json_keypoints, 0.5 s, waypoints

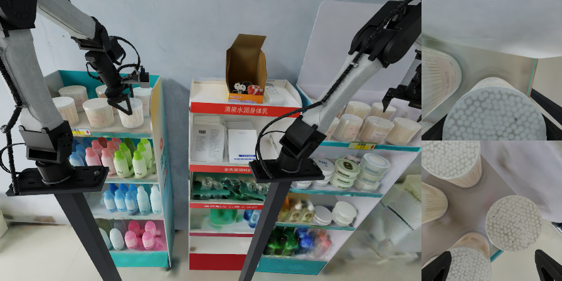R 132 -773 117, 22 -31 -93, -78 -63 3, 93. L 283 181 72, 6 -37 -93, -100 -8 -3, 86. Camera -418 -1 408, 81 -14 -57, -13 -99 6
{"right": {"points": [105.3, -736.4, 228.5, 175.5, -737.9, 116.0, 87.6, -809.0, 118.9]}, "left": {"points": [276.3, 225.4, 183.5, 230.3, 176.6, 70.7, 336.1, 185.1, 73.8]}}

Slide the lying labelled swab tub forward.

{"right": {"points": [92.3, -757.3, 222.1, 173.7, -778.6, 119.4, 81.4, -844.8, 122.8]}, "left": {"points": [275.1, 224.9, 186.8, 231.7, 175.3, 74.3, 333.2, 183.0, 77.9]}}
